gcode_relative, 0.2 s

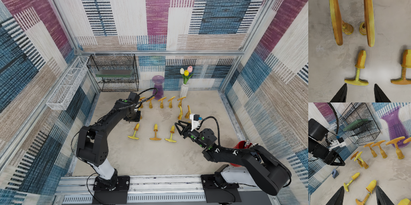R 284 -86 191, 71 71 -2, 58 -60 -55, 44. L 350 192 137, 27 -3 -96, -10 -100 0, 38. Camera -113 60 883, 63 0 -78, -1 -100 -1

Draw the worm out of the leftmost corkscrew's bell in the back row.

T1 G91 G1 X0.0 Y0.0 Z0.0 A0.0 B0.0 C0.0 S44.2
T2 G91 G1 X-32.9 Y11.7 Z-43.8 A1.0 B2.6 C-2.5 S37.8
